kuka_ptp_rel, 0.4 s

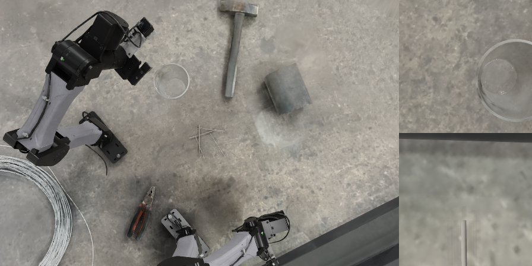R joints -23 83 42 -40 30 77, 192 -398 52, -9 -50 -86, -98 21 -2, 2. L joints 11 77 98 -84 5 10, 274 273 313, 45 1 -89, 0 -100 0, 92. Camera 241 -27 1134, 3 4 -100, 76 -65 0

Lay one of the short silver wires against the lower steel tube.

R: PTP_REL {A1 -2.28, A2 0.90, A3 -0.89, A4 3.14, A5 0.02, A6 -2.74}
R: GRIP(0.0)
